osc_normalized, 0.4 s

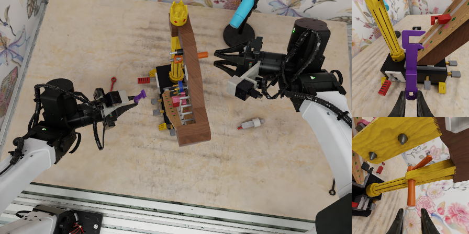R 448 -61 246, 14 97 -22, 45 13 89, 23. L 347 150 138, 49 -79 -37, -87 -45 -18, 15. Camera 159 1 764, 25 4 -97, 13 -99 -1

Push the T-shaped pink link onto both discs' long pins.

[0.000, 0.000, 0.000, 0.000, 0.000, 0.000, 0.50, 0.128, -0.121, 0.204, -0.167, -0.321, -0.244, 1.00]
